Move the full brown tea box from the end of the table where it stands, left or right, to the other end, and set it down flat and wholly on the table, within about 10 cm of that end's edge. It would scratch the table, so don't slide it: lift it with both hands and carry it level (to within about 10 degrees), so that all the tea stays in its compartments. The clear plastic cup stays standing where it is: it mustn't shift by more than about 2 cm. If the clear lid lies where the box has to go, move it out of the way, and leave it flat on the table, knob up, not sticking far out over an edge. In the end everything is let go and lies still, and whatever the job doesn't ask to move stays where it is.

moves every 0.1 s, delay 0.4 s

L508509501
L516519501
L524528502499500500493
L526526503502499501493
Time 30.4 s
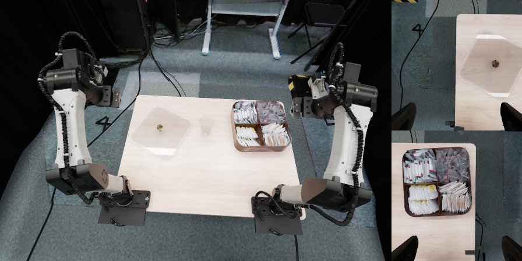C559 R597657362502589546600500496094 L420656374502589545600500497094

L525522505504497501500
L524522506505496501495
L524522508506496501495
L524524509506495501500
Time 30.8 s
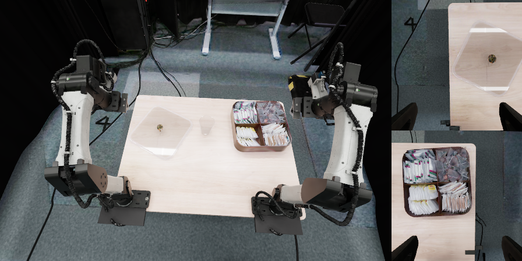C559 R597657362502589546600500496094 L427665373504592539600498493089

L516514509506495501500
L516514509506495500495
L518516510506495500495
L524525508504496501500
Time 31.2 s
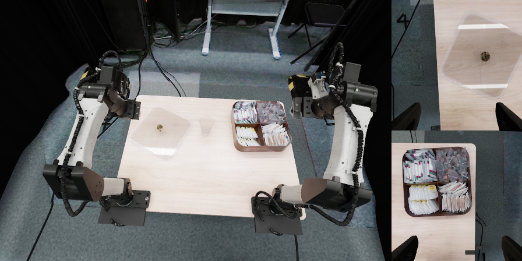C559 R597657362502589546600500496094 L437676373504593537600499491083

L518517507504497500500
L517519510504496500495
L518524512504495501495
L522532511502496501500
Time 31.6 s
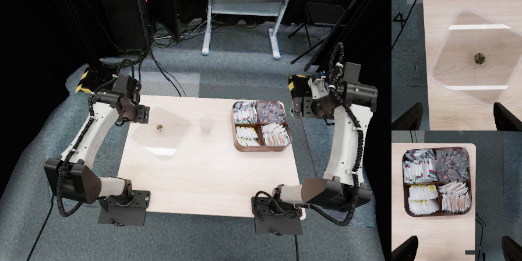C559 R597657362502589546600500496094 L444684373504593537600499492078

L518525510502497501500
L513524515504496500494
L511524518505496500494
L511529517504497501500
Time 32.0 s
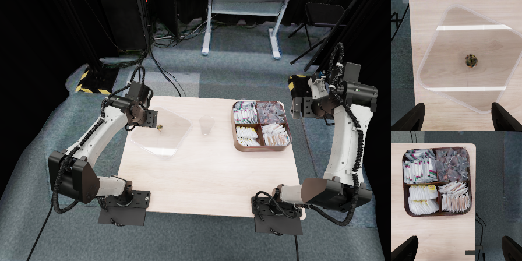C559 R597657362502589546600500496094 L451692374504593538600499492074

L510527515503497501500
L507516513504498500500
L504511513505498500500
L503510513504498500500
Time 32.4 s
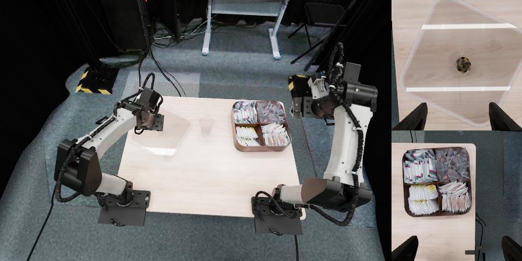C559 R597657362502589546600500496094 L456702376503593537600499493068

L501512511503498501500
L500512509502498502500
L500510508502498502500
L500509508
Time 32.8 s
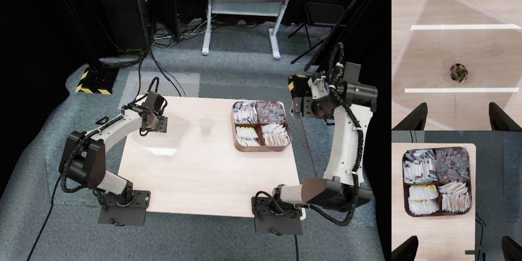C559 R597657362502589546600500496094 L458708379504592538600499493068

L499510507
L499510506
L499507505
L498504504
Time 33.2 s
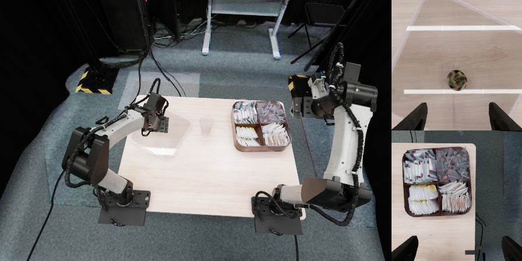C559 R597657362502589546600500496094 L459712381503592539600499494068

L498502503
L497502502
L497503502
L497503501
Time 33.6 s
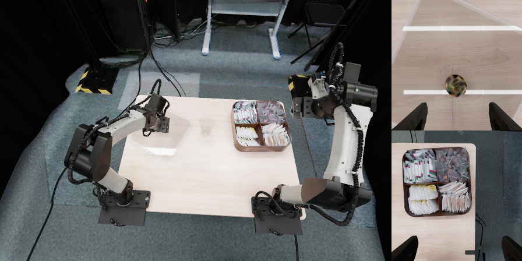C559 R597657362502589546600500496094 L459714382503592539600499494068

L497503501
L497503501
L497502501
L497502501
L497502501
L498502501
L498502501
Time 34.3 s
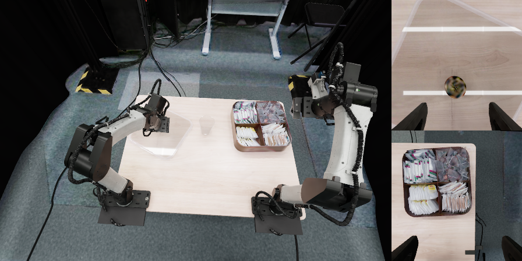C559 R597657362502589546600500496094 L459714382504592540600499494068

L498502501
L498502501
L499502501
L499502500
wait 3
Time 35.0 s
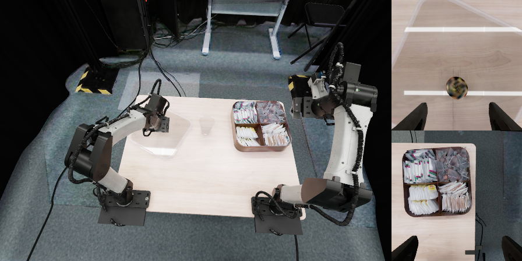C559 R597657362502589546600500496094 L459714382502592540600500495068

L500512504
L500523509
L500530511
L500528513
L501516513503501498500
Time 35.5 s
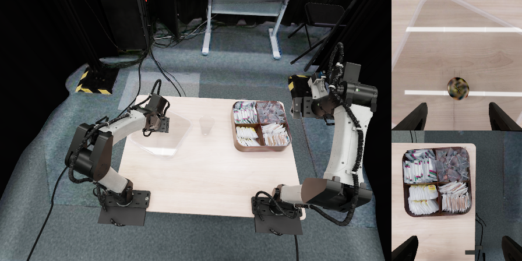C559 R597657362502589546600500496094 L459715382502592540600500495068

L501509513503501498500
L500502510503501498460
L499501507502501499460
L499500504501501499460
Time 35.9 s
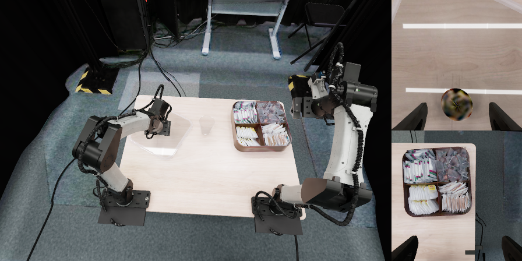C559 R597657362502589546600500496094 L459725383500593537600502495068

L499500503500501499470
L499500503500501499471
L499500503500501499471
L499500503500501499471
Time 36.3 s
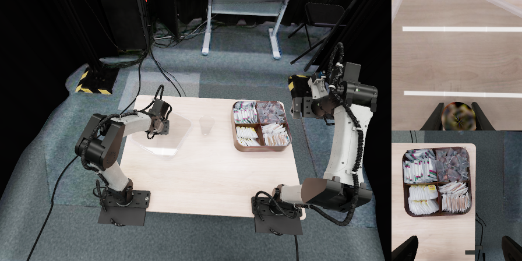C559 R597657362502589546600500496094 L459726386501592540600501495030

L499492503
L499484502
L499468498
L499452495
L499436488
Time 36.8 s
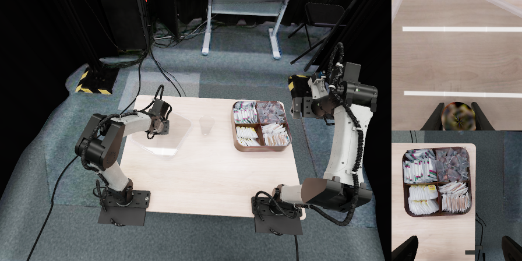C559 R597657362502589546600500496094 L459726386501592540600501495030

L501425486503500498490
L502430482503500498490
L500441478
L500462481
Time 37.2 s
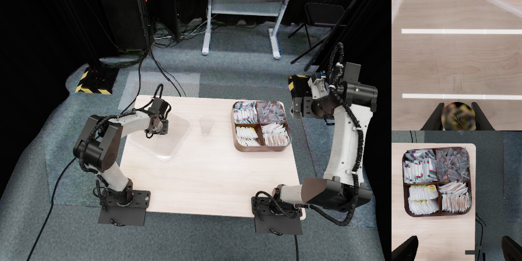C559 R597657362502589546600500496094 L458722384500593537600502495030

L499475486
L499481493
L501480498503499499490
L503479501504500498490
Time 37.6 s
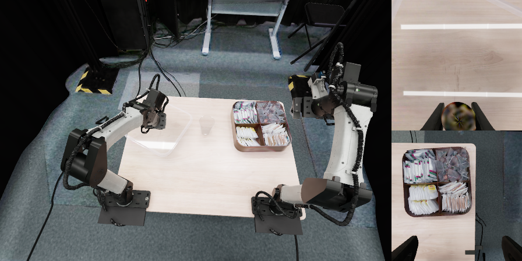C559 R597657362502589546600500496094 L458705380502592540600500494030

L503478502505500498490
L504478502505500498490
L503478502505500498490
L503478502505500498490
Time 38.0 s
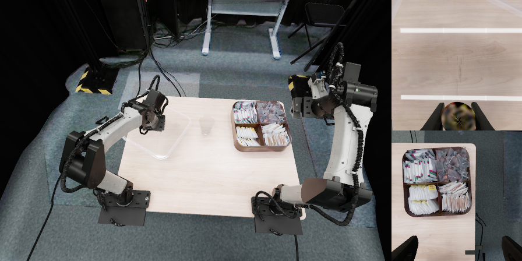C559 R597657362502589546600500496094 L457705377500593536600502495030

L503478503505500498490
L503478502505500498490
L504478502505500498490
L504478503505500498490
L503478502505500498490
L503478503505500498490
L503478503505500498490
L504478503505500498490
L504478503505500498490
L503478503505500498490
L504478503505500498490
L503478502505500498490
L504478503505500498490
L504478503505500498490
L503478503505500498490
L503478502505500498490
L505469496505500498490
L507460489505500498490
L513445477505498498490
L517435468506496498490
L519439464505492498490
L516450461503489499490
L512461462502486501490
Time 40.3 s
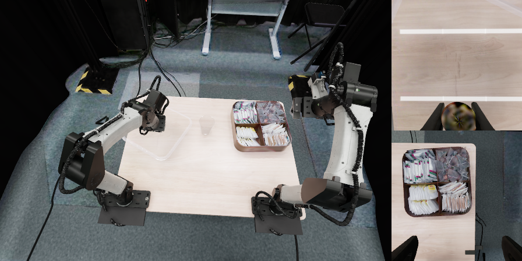C559 R597657362502589546600500496094 L459703375501594535600502493030

L513469463502484501490
L516473466503483501490
L518478469503483501490
L519485472502483502490
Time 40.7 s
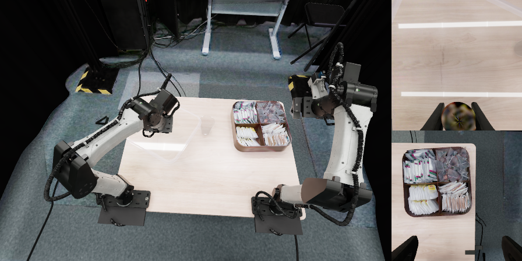C559 R597657362502589546600500496094 L469689365503592538600500494030

L520488473502482502490
L521489474503482501490
L522489475504483501490
L521489475504483501490
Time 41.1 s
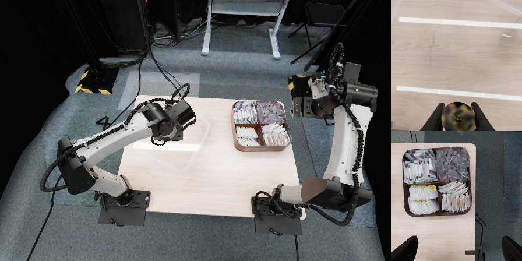C559 R597657362502589546600500496094 L479684354499592538600500503030

L521489476504484502490
L521490476504484502490
L520491476504485503490
L518492476504485503490
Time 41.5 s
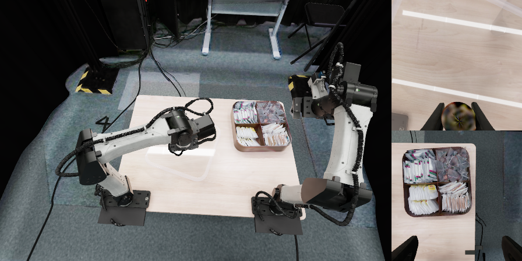C559 R597657362502589546600500496094 L491685345495593537599500514030

L516496477504486504490
L515500477504486505490
L514503478504487505490
L510511480504489505490
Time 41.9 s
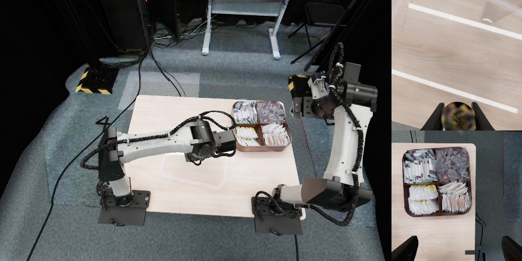C559 R597657362502589546600500496094 L503687337492593536597498525030

L506517483503491505490
L504520485503493505490
L504525489503495503490
L504530491503497502490
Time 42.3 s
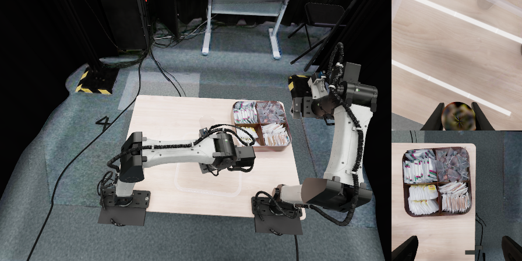C559 R597657362502589546600500496094 L513691330489593536594498534030

L501534493502498502490
L497539496502498503490
L496538497502499503490
L496532497502499502490
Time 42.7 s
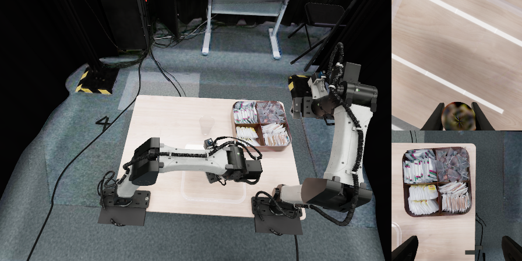C559 R597657362502589546600500496094 L518702325485592536592500540030

L497524497
L497514497
L495511497502500503490
L493510497502500504490
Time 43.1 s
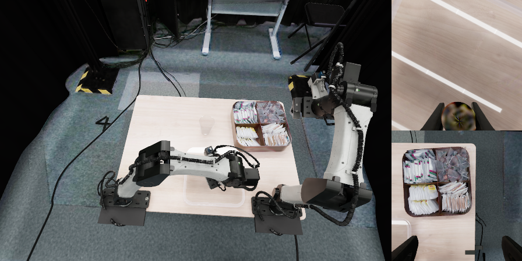C559 R597657362502589546600500496094 L519715324484592536591500541030

L490510498502500505490
L489509498502500506490
L489508498502500506490
L489507498502500505490
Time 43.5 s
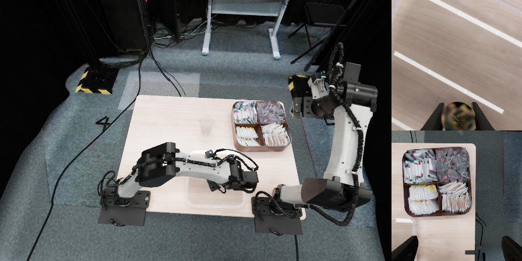C559 R597657362502589546600500496094 L521721324486592536591497542030

L488507498502500505490
L489509498501500505490
L491507498502500504490
L494505498502500504490
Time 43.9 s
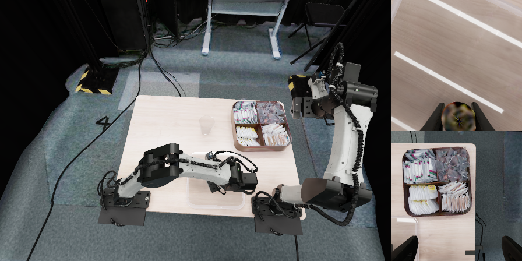C559 R597657362502589546600500496094 L521725324486592536591497542030

L494505498502500504490
L494505498502500504490
L494504498502500503490
L494504498502500503490
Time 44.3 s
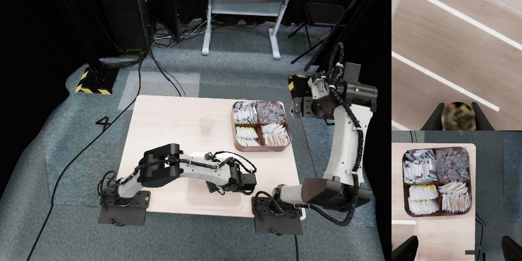C559 R597657362502589546600500496094 L520726324485592536591499541030

L494504498502499503490
L494504498502499503490
L494504498502499503490
L494504498502499503490
R504510506502499500489 L490501499502501506531
R507519511505499500489 L486497500501502508531
R511530518508498501475 L486492501501502508526
R513529523513497501481 L486487501500501508500
R513523527517496500490 L486483501499501508500
R512521531519495499479 L488471501500502507500
R513520533520495499479 L491460501501503506500
R514521535520495499489 L493452501502504505500
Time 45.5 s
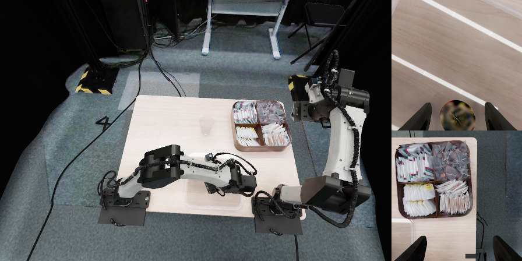C559 R599666363500590544600502495069 L520726323485591538591498540059

R510509528517495498500 L491458501502504505500
R509508527517495498480 L492452505505506505500
R509512528517495498480 L494444511507508505500
R511525527517495499489 L498433515510511504500
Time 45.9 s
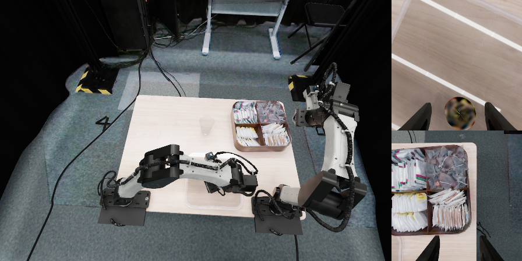C559 R603679369498585552600504497044 L520723323483591538592501540059

R509517522514496499500 L496441513508510504500
R508518523512496499500 L496449521509511506485
R507521524510496498500 L499453530509512506485
R507532522508497499500 L505452539511513505492
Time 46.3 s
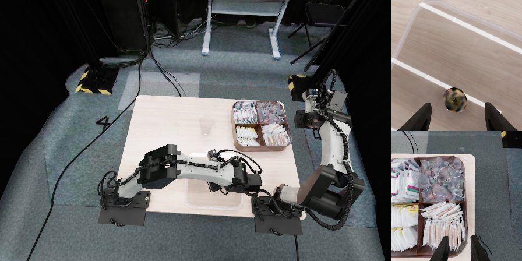C559 R606686374497579561600504499024 L522715324483589542593500537059

R506526516506498500500 L501461534509510505500
R505519514506498499500 L501470539509510507485
R504513513507498498500 L504478542510510508485
R503518512506498499500 L511481547511512507493
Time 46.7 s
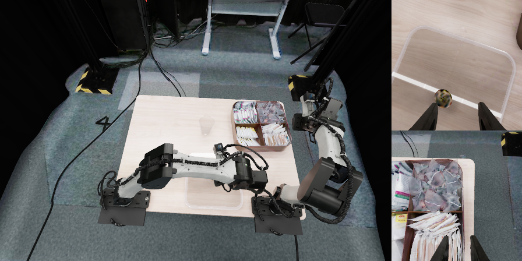C559 R608693378497575566600504501024 L525707327487586549595497530045

R501517508504498500500 L510484540509510505500
R501509507504498500500 L513485541510510503492
R500500506505498499500 L518483542511511502492
R500498506504498500500 L522483548512512502495
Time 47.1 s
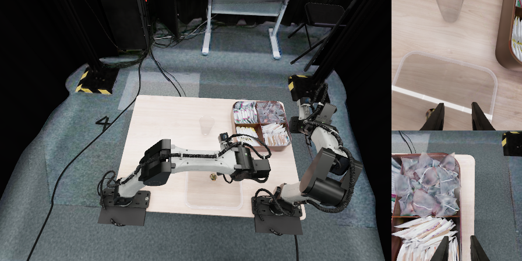C559 R610704381496574567600504501024 L529700338490581558598497521030

R499500503503498500500 L518484541510510502500
R498501502502498500500 L519484542508508501500
R498501502502498500500 L521483543507507500500
R498501502502498501500 L524484548507506500500
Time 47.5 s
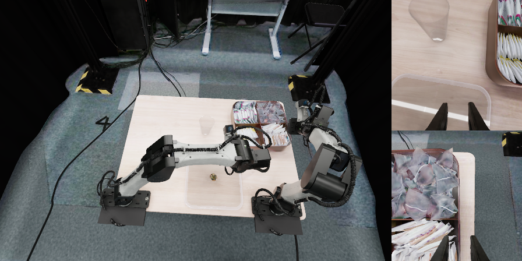C559 R610707382497573568600503501024 L533700348493576564599499512023

R498501502502498501500 L517485540506505501500
R498501502502498501500 L515490540505504501500
R498501502502498501500 L515493537504503501500
R498501502502498501500 L517495538503503500500
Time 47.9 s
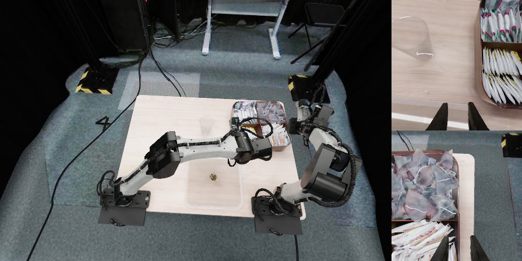C559 R610707383497573569600503501024 L539700359497573569600499506023

R499502501 L513496536503502500500
R500502500 L507493528
L506492521
L507492517
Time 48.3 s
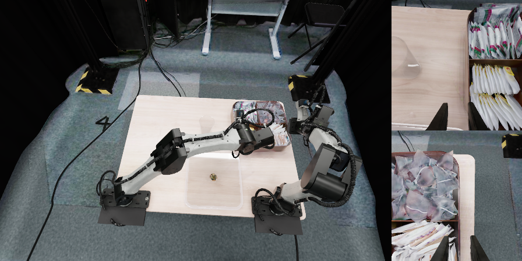C559 R610707383496572569600503502024 L545702369498571570600499503023

L506493517
L505495517
L503494517
L504493517
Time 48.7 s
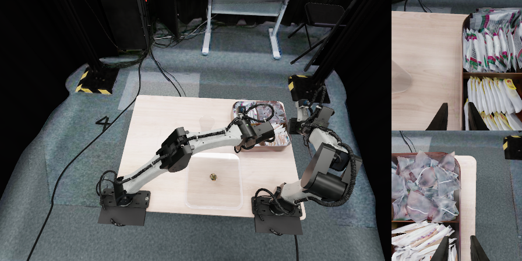C559 R610707383495571570600504503024 L547706375497570571600501503023

L505492516
L505492516
L504491514
L502489512
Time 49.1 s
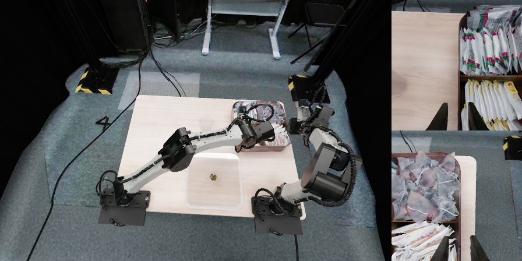C559 R610707383495571570600504503024 L548709377497570571600502502023

L502487510
L502486510
L502486510
L502486510
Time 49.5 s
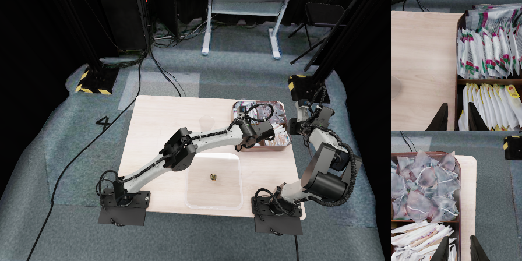C559 R610707383495571570600504503024 L549710379497570571600501502023

L502486510
L501486510
L501487510
L501487509
L501487509
L501487509
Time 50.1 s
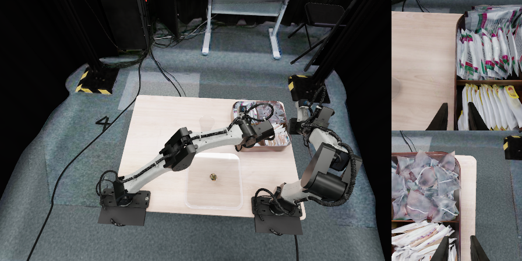C559 R610707383495571570600504503024 L549710379498570572600501502023

L501487509
L501487509
L500489508
L500491507
L500491506
L501491506
L501491506
L501491506
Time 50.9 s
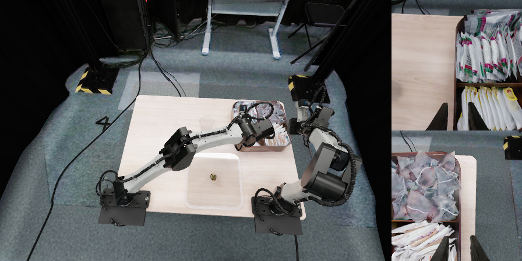C559 R610707383495571570600504503024 L549709380498570572600501502023

L500491506
L500491506
L500493505
L501493504
L501493503
L501493503
R500509499 L498502503
R500516498500501500500 L496511504
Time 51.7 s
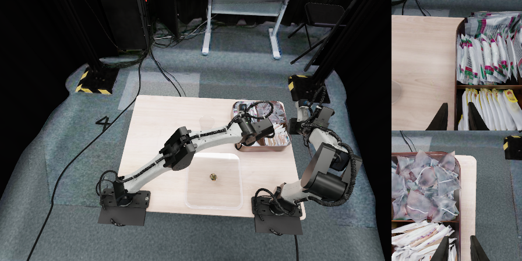C559 R610707383495571570600504503024 L549709381498569572600501502023

R500515498 L494511503
R501513501 L496506503500502498500
R503508504502501498500 L501497505501502495500
R503509504502501498500 L501495504501502495500
R502509502 L500496503500501496500
R503507503 L500499503500501497500
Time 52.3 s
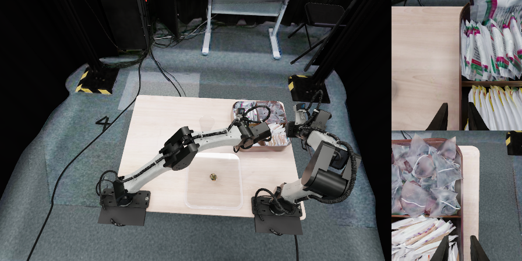C559 R609712382494573568600505503024 L548717380496570571600504502022

R502507502 L499502502
R502510501 L498505501
R501513499 L497507500
R500514497498501500488 L496509500497501500491
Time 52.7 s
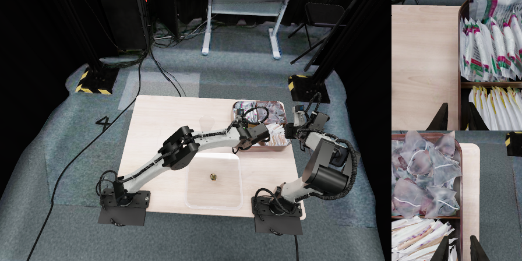C559 R609715382495572569600504503024 L548718381498569572600502501022

R500516495497501501488 L495510499497501500491
R500515493495502501481 L494510498496502502482
R502515492494503500487 L493510497496502503487
R499515491494502501500 L495508497495502502500
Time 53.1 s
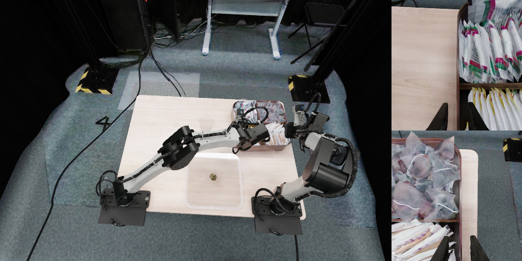C559 R610715384495569573600503504021 L549718382500567574600499502020

R498515491493502501500 L495510496495502501500
R498515491493502501500 L495510496495501501500
R498515491493502501498 L495510496495501501500
R498515491493502501498 L495510496495501501499
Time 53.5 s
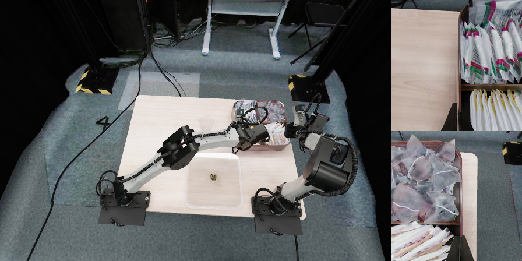C559 R610715385496567574600503504002 L549718383500566575600499502002

R498515491494502501498 L495510496495501501499
R499515491494502501498 L495510496495502501499
R499515491493502501498 L495509496495502501499
R498515491493502501498 L495510496495501501499
R498515491493502501498 L495510496495501502499
R498515491494502501498 L495509496495501502499
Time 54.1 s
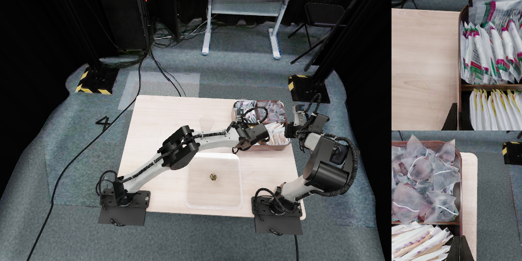C559 R610715385496567574600503504002 L549718383500566575600499502002

R498515491493502501498 L495510496495501502499
R499501497498501500498 L498499499499501501499
R500488503503500500498 L500488503503500500499
R500471505504500500498 L500471505504500500499
R500455507506500500498 L500454507506500500499
R495433506506501500498 L495432509506501500499
R491413507507502500498 L491413511507501499499
R491418510509501500498 L490418513509501499499
R489432512510499501498 L487429513510500500499
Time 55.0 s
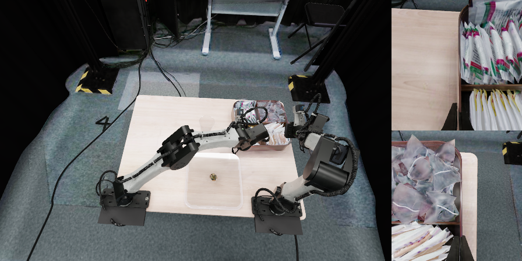C559 R610715384496568574600503503002 L549718382500566575600499501002

R481431510510500502498 L478424512509501502499
R475419508509501502498 L472413512508501501499
R478421509511501501498 L475416513509501501499
R483428510513500501498 L480424513511500500499
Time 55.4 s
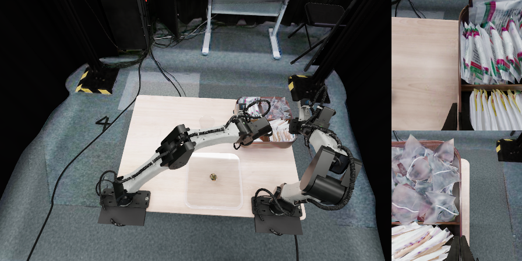C559 R612704383500570571600501499002 L550708383503568573600497499002

R481433507513501501498 L478429511511501500499
R475431506512501500498 L473429510510502499499
R477433507512501499498 L474431511510501499499
R483436508514500499498 L480436510511500499499
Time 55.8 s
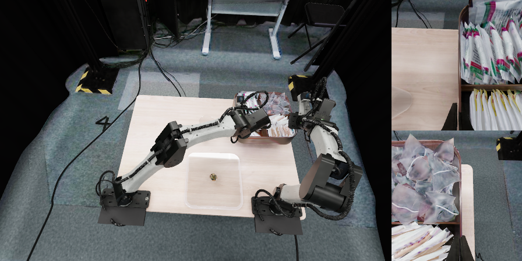C559 R608695383501572570600502497002 L546698384504569572600498497002

R491446508514499499498 L489447508511500498499
R494453508513499498498 L492454507510499497499
R494453508513498498498 L492454507511499497499
R494453509513498498498 L492454507511499497499
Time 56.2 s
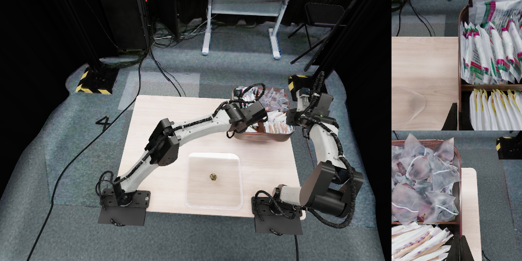C559 R603689383501572569600503495002 L541691385504570571600499495002

R494453509514498498498 L492454507511499497499
R494452509514498498498 L492454507511499497499
R494453509514498498498 L492454507511499497499
R494453509514498498498 L492454507511499497499
R494453509514498498498 L492455507511499497499
R494453510514498498498 L492457507510498497499
R496455510513498497498 L494462506509498496499
R497460509511498497498 L496467505508498496499
